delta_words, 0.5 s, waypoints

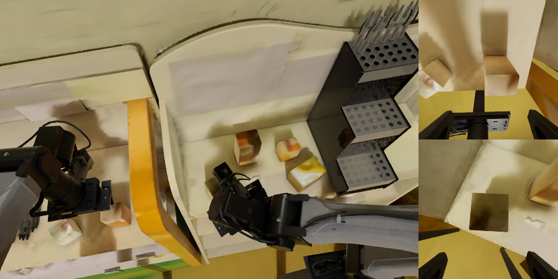R 17 673 194, -31 81 49, 85 0 53, 92. L -310 634 172, 6 100 -2, 98 -6 16, 88. Camera 777, -5 88 48, 100 5 0

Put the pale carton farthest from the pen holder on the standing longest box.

R right 2 down 2 away 3 tipaway 1 cw 1 L right 10 down 15 away 3 tipaway 1 cw 1 tipright 4 close 1
